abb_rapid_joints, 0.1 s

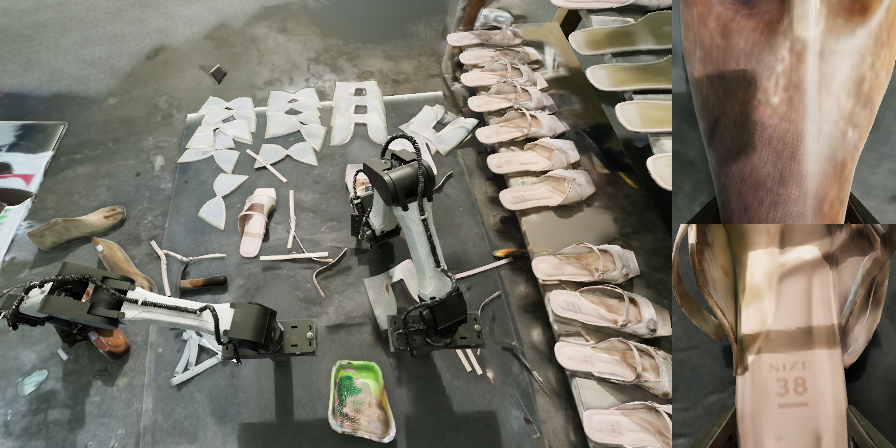R joints 21 144 47 39 11 18, 380 -77 18, 56 0 -83, -1 -100 -1, 65. L joints 81 167 129 -52 0 39, 85 681 26, 0 -1 -100, 66 -75 1, 66. Camera -176 44 1056, 47 -2 -88, -4 -100 0
T_ROB_R: MoveAbsJ [20.9,143.9,47.5,39.2,11.3,17.7], vmax, fine, tool0;
T_ROB_R: g_MoveTo 65.3;
T_ROB_L: MoveAbsJ [80.6,167.2,128.5,-52.0,0.1,39.2], vmax, fine, tool0;
T_ROB_L: g_MoveTo 66.2;

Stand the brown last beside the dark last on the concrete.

T_ROB_R: MoveAbsJ [20.8,143.9,47.3,38.8,11.5,17.8], vmax, fine, tool0;
T_ROB_R: g_MoveTo 25.7;
T_ROB_L: MoveAbsJ [80.4,167.2,128.5,-52.1,0.0,39.2], vmax, fine, tool0;
T_ROB_L: g_MoveTo 25.1;
